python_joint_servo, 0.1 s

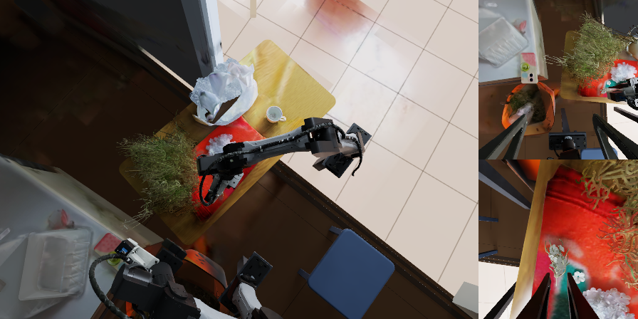R joints 50 128 105 -54 -15 -47, 282 86 50, -6 33 -94, 99 14 -2, 25. L joints 12 77 98 -84 6 12, 274 352 301, 46 0 -89, -2 -100 -1, 93. Camera 183 116 1089, 10 -13 -99, -78 -63 0
right.servo_j([0.865, 2.236, 1.837, -0.949, -0.268, -0.817])
right.gripper.move(0.025)
left.servo_j([0.212, 1.346, 1.717, -1.473, 0.102, 0.209])
left.gripper.move(0.093)

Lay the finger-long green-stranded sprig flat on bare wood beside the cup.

right.servo_j([0.872, 2.231, 1.815, -0.913, -0.285, -0.814])
right.gripper.move(0.050)
